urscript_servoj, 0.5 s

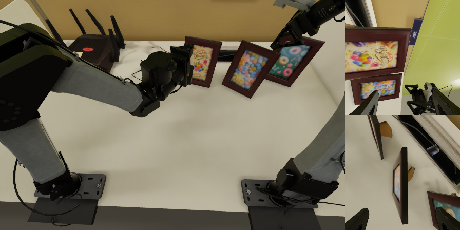R joints -14 119 127 -89 -29 -64, 424 -330 228, 25 44 -86, 81 -59 -7, 91. L joints -48 110 52 57 -17 -98, 386 -49 184, 86 -51 -3, 9 10 99, 77. Camera -45 -9 509, 53 3 -85, 4 -100 -1
servoj([-0.2406, 2.0742, 2.2123, -1.5529, -0.5088, -1.1207]) # right
rq_move(3) # right
servoj([-0.8461, 1.9266, 0.9046, 0.9905, -0.3049, -1.7123]) # left
rq_move(42) # left

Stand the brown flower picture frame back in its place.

halt
